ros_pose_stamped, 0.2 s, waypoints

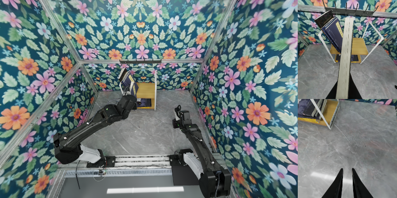R 256 -272 146, 62 12 -78, 19 -98 -1, 22. L 311 64 367, 89 -9 -44, -6 -100 6, 7. Camera -120 -48 891, 64 -1 -77, -2 -100 0
right_pose: {position: {x: 0.2564, y: -0.2718, z: 0.1464}, orientation: {x: -0.939, y: -0.087, z: -0.332, w: 0.033}}
right_gripper: {position: 0.0224}
left_pose: {position: {x: 0.3113, y: 0.0640, z: 0.3672}, orientation: {x: 0.848, y: -0.010, z: 0.528, w: 0.044}}
left_gripper: {position: 0.0065}

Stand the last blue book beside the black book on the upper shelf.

right_pose: {position: {x: 0.2567, y: -0.2720, z: 0.1460}, orientation: {x: -0.939, y: -0.087, z: -0.330, w: 0.034}}
right_gripper: {position: 0.0217}
left_pose: {position: {x: 0.3145, y: 0.0413, z: 0.3600}, orientation: {x: 0.862, y: -0.065, z: 0.501, w: 0.034}}
left_gripper: {position: 0.0000}
